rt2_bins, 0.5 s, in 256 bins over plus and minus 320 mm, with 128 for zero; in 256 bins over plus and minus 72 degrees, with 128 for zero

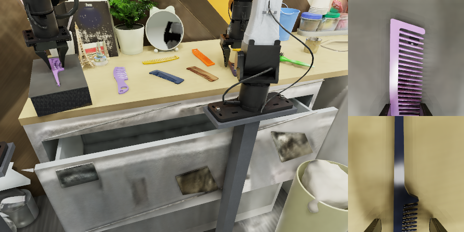R 250 -411 14, 1 0 -100, -29 -96 0, 49. L 286 131 68, 20 4 -98, 22 -98 0, 30. Camera -386 9 302, 79 -26 -56, -31 -95 -1

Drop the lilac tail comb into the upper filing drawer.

0 128 128 128 128 128 128 235 127 128 141 128 129 126 255
